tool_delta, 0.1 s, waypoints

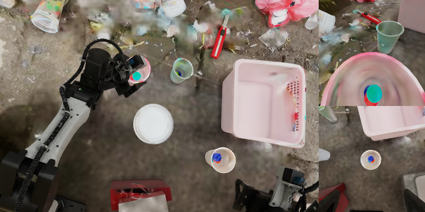R 345 558 -124, 13 88 45, 95 2 -32, 94. L 50 734 225, 77 51 39, 45 0 -89, 82. Camera 856, 16 98 15, 99 -17 0

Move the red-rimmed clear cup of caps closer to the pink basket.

L506518527488499504499
